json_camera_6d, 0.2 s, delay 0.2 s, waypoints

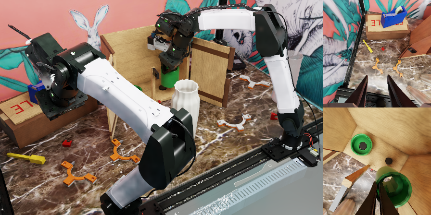R 14 -135 1235, -33 57 75, 58 -50 64, 8. L -259 3 841, -38 33 86, 76 -42 49, 43. Camera 797, 0 -78 -62
{"right": {"position": [0.014, -0.135, 1.235], "rotation": [-0.743, -0.649, 0.165, 0.580, -0.500, 0.643], "gripper": 0.008}, "left": {"position": [-0.259, 0.003, 0.841], "rotation": [-0.528, -0.844, 0.097, 0.762, -0.420, 0.493], "gripper": 0.043}}

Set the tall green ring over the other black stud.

{"right": {"position": [0.019, -0.133, 1.236], "rotation": [-0.743, -0.644, 0.182, 0.588, -0.498, 0.637], "gripper": 0.000}, "left": {"position": [-0.261, 0.002, 0.839], "rotation": [-0.517, -0.851, 0.091, 0.755, -0.404, 0.516], "gripper": 0.042}}
